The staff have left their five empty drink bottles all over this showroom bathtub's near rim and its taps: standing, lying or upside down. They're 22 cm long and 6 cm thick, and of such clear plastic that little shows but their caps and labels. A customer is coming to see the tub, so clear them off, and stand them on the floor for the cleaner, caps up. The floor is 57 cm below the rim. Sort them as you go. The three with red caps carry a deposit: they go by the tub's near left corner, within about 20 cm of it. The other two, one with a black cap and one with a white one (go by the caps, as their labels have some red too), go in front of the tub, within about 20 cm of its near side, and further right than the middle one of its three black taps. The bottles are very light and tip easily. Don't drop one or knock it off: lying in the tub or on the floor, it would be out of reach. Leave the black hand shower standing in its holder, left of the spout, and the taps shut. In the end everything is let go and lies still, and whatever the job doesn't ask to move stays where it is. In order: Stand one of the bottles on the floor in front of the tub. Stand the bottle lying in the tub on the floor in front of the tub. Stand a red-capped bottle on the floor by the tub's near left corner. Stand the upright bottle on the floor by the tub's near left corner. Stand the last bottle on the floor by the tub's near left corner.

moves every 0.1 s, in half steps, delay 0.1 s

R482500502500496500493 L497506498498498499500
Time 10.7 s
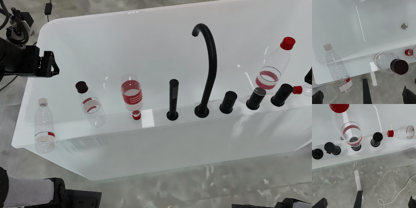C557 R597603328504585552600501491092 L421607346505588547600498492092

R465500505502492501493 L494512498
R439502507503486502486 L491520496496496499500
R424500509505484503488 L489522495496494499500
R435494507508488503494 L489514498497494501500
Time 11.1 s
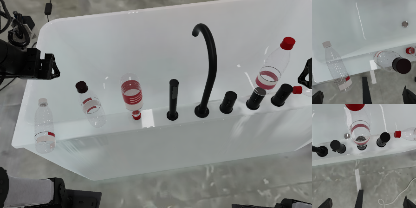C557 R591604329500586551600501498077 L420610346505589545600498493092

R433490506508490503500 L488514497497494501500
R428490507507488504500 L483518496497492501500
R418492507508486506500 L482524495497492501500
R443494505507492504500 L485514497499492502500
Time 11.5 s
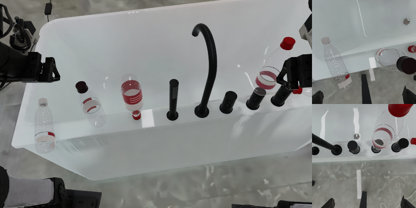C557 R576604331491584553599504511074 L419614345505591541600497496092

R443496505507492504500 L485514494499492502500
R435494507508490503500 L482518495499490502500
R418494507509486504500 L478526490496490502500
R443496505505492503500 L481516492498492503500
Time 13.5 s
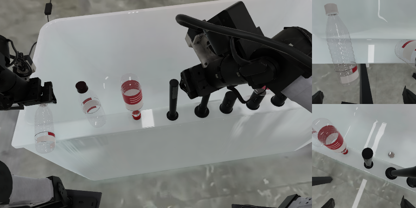C557 R520609335465577553587506549074 L408637339500597524599496516092

R438480509510492507500 L478532493493490503500
R428474509513490509500 L477534491493490503500
R408474510515486510500 L475542488489488502500
R432480507512492508500 L480532491492490502500
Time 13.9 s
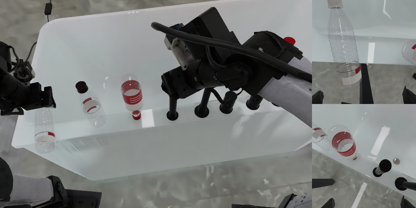C557 R509610336460575552583506555074 L406642338499598521598497520092

R432480507512492508500 L480532491492490502500
R425476507513490509500 L477534491493490503500
R411478507515488510500 L476540489492488502500
R433482506512490508500 L481532489492492502500
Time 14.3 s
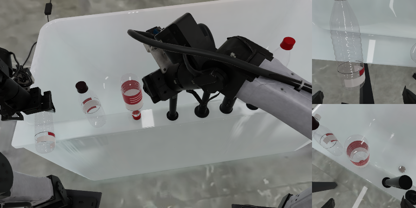C557 R495612337454572552579506562074 L403648337498599516597498525092

R433484506511490505500 L482528490492492502500
R424478509514488507500 L481528492493492503500
R405480508518486510500 L478534490493490503500
R432486504513488506500 L482526490493492503500
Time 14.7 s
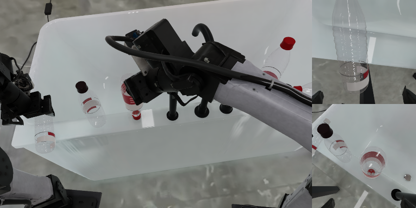C557 R486613338450569552575506565074 L401652336498599513596498528092

R433490506512488503500 L484522492493492503500
R426486510514486507500 L485520494496494502500
R407488509518484510500 L484524492494492501500
R430492503514486505500 L487520491494494501500
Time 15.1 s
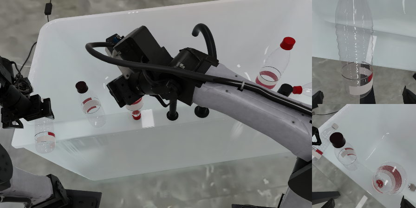C557 R473616339445565552571504571074 L400655335498599510595499531092

R433500506512486503500 L489512495
R433496510513488506500 L492506497
R428498509513486509500 L491504499
R435502504510486507500 L491504499
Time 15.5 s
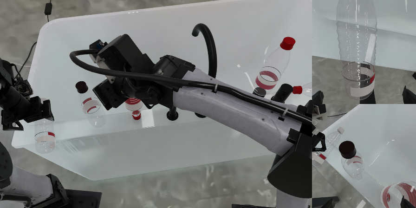C557 R465619341442563551567502574074 L399656334498600509595499532092

R451494501508488506500 L491504499
R457488502507490507500 L494504498
R458484501507490507500 L497504498
R458486501506490509500
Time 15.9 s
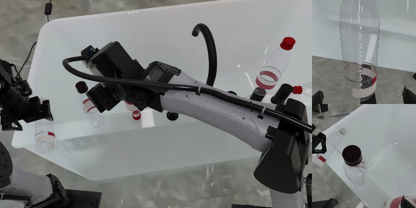C557 R459623342440562551565501576074 L398657334497600509595500533092

R461490497504490508500
R463488497504490508500
R465486498504490508500
R465484498506492509500
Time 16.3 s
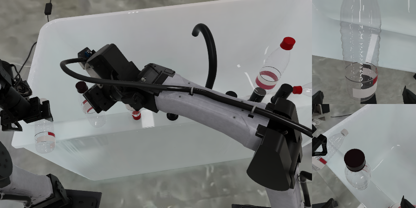C557 R456626343439562549564501577074 L398657334497600508594500533092

R465484498506492509500
R469484496505492506500
R475482495504492505500
R477478494505492506500
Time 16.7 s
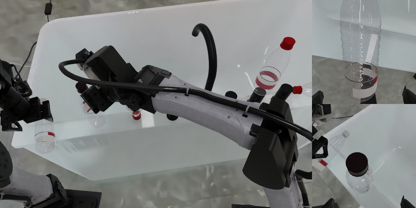C557 R454627344438561549563501578074 L398657334497600508594500533092

R480476494505494506500
R480476494505494506500
R481476492504494505500
R485480494504494505500
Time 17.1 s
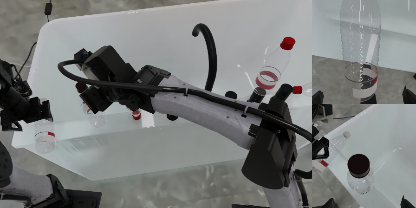C557 R453625343436560549562501579074 L398657334497600508594500533092

R491488496
R496498499
hold
hold
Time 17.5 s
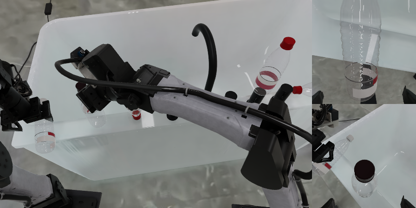C557 R452624343435558548560501580074 L398657334497600508594500533092

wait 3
R491506506 L500516500
R483514510 L497530501
R475522515 L497546498500502500500
R472528517 L498552496
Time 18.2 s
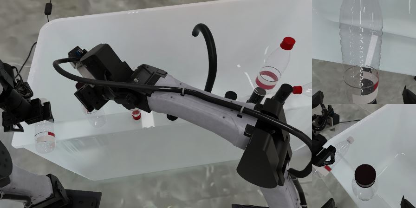C557 R450625344434558549560501580074 L398660334496599510594501533092

R470528519 L499554494
R470526519 L499554494500504500500
R474524516 L499550497
R478522514 L501544498
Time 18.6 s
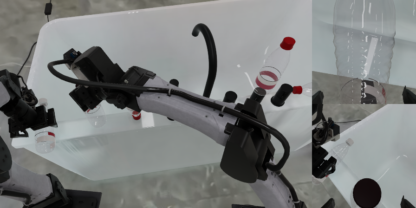C557 R444629347434557549560501580074 L397670334495599511594501534092

R486520510 L501534498
R492518509 L501526498
R497514505 L500514500
R501512503 L502510501
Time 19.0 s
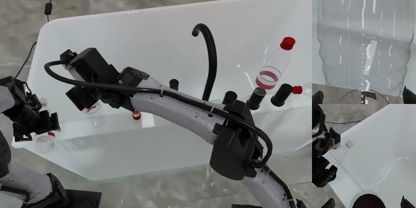C557 R441631350434557549560501580074 L397676334496599510594501534092

R503510502 L502504501
R504508501
R504508501498502496493 L502500501500504500493
R504508501498502496493 L502500501500504500493
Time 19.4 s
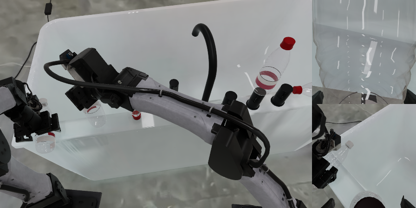C557 R440631350434557549560501580072 L397676334496599510594501534090

R504508501499502497486 L502500501500504500486
R504508501499502497486 L502500501500504500486
R504508501499502497486 L502500501500502500486
R504508501498502499486 L502500501500502500486
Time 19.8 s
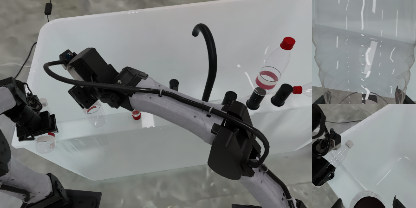C557 R441631350434557549560501580051 L397676334496599510595501533069

R504508501498500499486 L502500501500500500486
R503508499498500499486 L502500501500500500486
R503508499498500499486 L500500500500500500486
R503508499498500499486 L500500500500500500486
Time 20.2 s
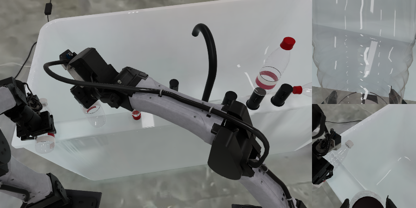C557 R441631350434557549560501580039 L397676334496599510595501532059

R503506499498500499493 L500500500500500500486
R503506499498500499493 L500500500500500500493
R504506501498500499493 L500500500500500500493
R506500499 L500492500500500500493
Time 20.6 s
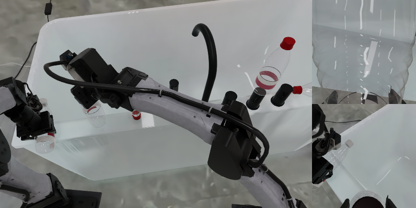C557 R441632350434558549560501580039 L397676334496599510595501532058

R509492497 L500484500
R516474491 L499460502
R523458487 L497434505
R530444484 L494416513506500502490
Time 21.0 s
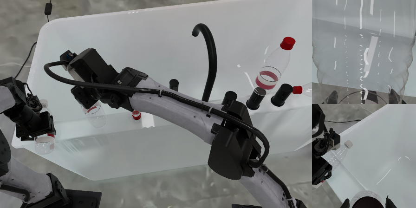C557 R441632349435558548560501580039 L398675332498600506595500532058

R528432483 L488406525513500506490
R520436489 L488426528514500507490
R512436493506500509490 L490452522513500506490
R507436497506500509490 L493468514509500504490
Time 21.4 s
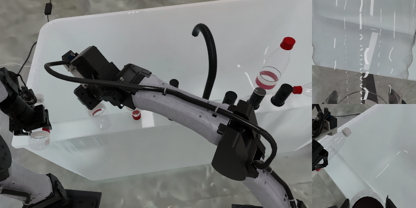C557 R444631347437562547560501580039 L397666333497600507595500532058

R507436497506502509490 L494472513509500504490
R507434497507502512490 L494472513509500504490
R504434498507500512490 L494472513509500504490
R504438498507500512490 L495474511509500504490
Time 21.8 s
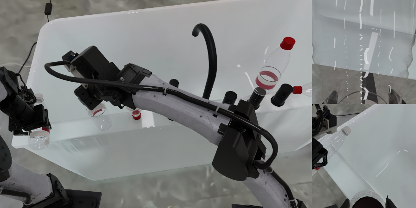C557 R445630347437562547560501580039 L397665333497600507595500532058

R501452498506500509490 L496484509506500502490
R499470502504500505490 L498492503
R496486502
R496496502
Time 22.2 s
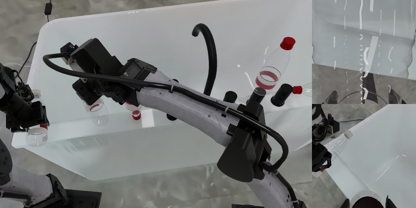C557 R445623347435558548560501580039 L397663335496599510595501532058

R497508501
R499512502
R500512500
R500512500
R500512500
R498510499
R500510500
R499510502
R499510502
R497510501
R502498497495502504490 L504502498499506502490
R508488491489502509490 L508500496499510502490
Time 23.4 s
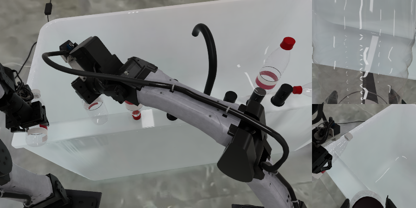C557 R445622347434558548560501580039 L397662334496599510595501532058

R518468484480502518490 L511498491501518503490
R530448474473502525490 L515496486501524503490
R545418470471504531490 L518496481499530504490
R555398472472504534490 L521502476498532503490
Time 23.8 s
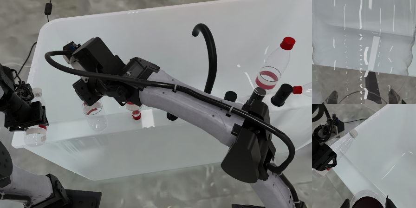C557 R447622344432559544560511579039 L397661334495599512597502526058

R558398474473504533490 L524506475496532502490
R562412477474502528490 L525510474493534503490
R566432474474500521490 L527510475493534503490
R569440477474500516490 L525510474495534504490
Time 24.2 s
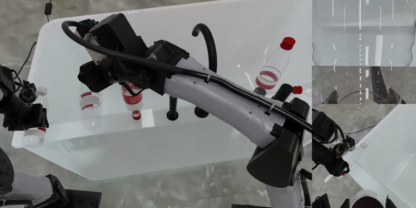C557 R456605340424552539559531575039 L399660332495599513599504510058

R551456482481500514490 L520510477496526502490
R556452482485500514490 L520510477493526503490
R564456483487500513490 L521512476493528503490
R578450485488500511490 L522512474493530503490
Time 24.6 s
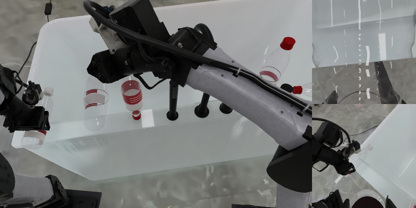C557 R463598339421551536558539572039 L400659331495599514600505499058

R564456488489500509490 L519512476493524503490
R564458488492500509490 L517512478493526503490
R568466488493500507490 L520512477493528503490
R583468491493502507490 L522512474492532504490
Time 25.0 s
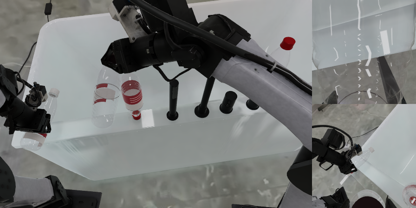C557 R474591338420549535557544569039 L401658330496599514599506487058

R566470492496502507490 L519512476493526503490
R567474490498502506490 L519512476493526503490
R573484492 L519514476492526504490
R587488496499504502490 L521514476492530504490
